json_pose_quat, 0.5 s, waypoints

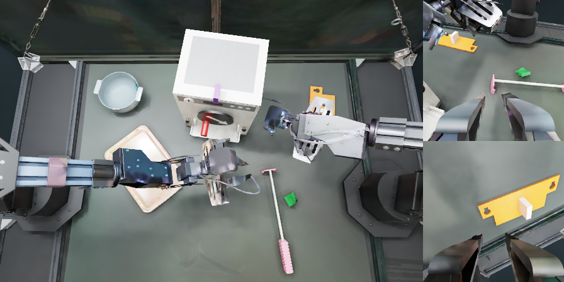R 156 -272 84, 17 -47 -87, 90 -29 33, 29. L 57 -77 94, 9 -85 -52, -98 -16 8, 21. Camera -5 0 703, 22 2 -98, 1 -100 -1
{"right": {"position": [0.156, -0.272, 0.084], "rotation": [0.249, 0.800, 0.542, -0.064], "gripper": 0.029}, "left": {"position": [0.057, -0.077, 0.094], "rotation": [0.342, 0.677, -0.551, 0.349], "gripper": 0.021}}

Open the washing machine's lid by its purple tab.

{"right": {"position": [0.121, -0.263, 0.087], "rotation": [0.286, 0.809, 0.514, -0.011], "gripper": 0.030}, "left": {"position": [0.060, -0.050, 0.131], "rotation": [0.331, 0.710, -0.542, 0.304], "gripper": 0.022}}
